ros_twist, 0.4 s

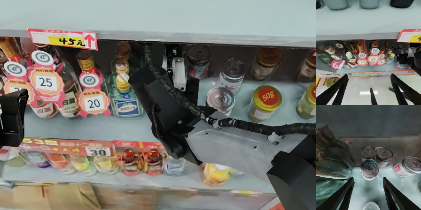R 358 -12 98, 85 -3 -53, -3 -100 1, 63. L 189 247 306, 84 -2 -54, -3 -100 -1, 93. Camera -34 0 718, 47 2 -88, 5 -100 0

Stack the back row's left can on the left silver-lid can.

right_twist: {linear: {x: 0.009, y: -0.002, z: -0.013}, angular: {x: 0.00, y: 0.06, z: 0.01}}
right_gripper: {position: 0.063}
left_twist: {linear: {x: 0.000, y: 0.000, z: 0.000}, angular: {x: 0.00, y: 0.00, z: 0.00}}
left_gripper: {position: 0.093}
